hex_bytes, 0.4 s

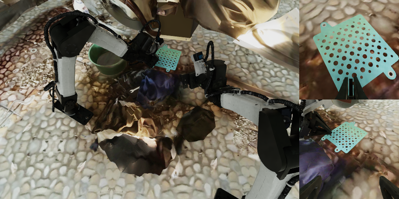R 182 617 470, -32 52 79, 93 0 37, 94. L 28 684 614, 55 71 45, 64 -1 -77, 9. Camera 718, -1 88 47, 100 2 0

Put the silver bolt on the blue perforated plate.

8047FE7F980080080001579E7FB8AC7F78757F9EDF
